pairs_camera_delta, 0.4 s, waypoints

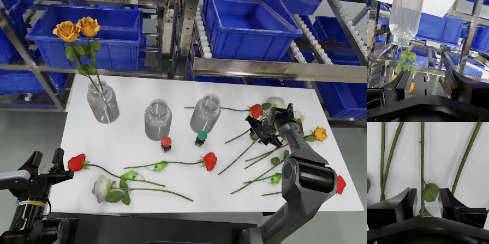R 303 63 905, -3 35 93, -69 -68 24, 31. L -375 92 609, -10 -78 61, -99 14 2, 47. Camera 845, 13 -47 -88

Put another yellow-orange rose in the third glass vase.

R: position x=+7 y=-2 z=-20 rotation rx=-1.6 ry=+0.8 rz=+0.5 grip=-1 | L: position x=-2 y=+2 z=+10 rotation rx=-3.0 ry=+0.3 rz=-0.6 grip=+1
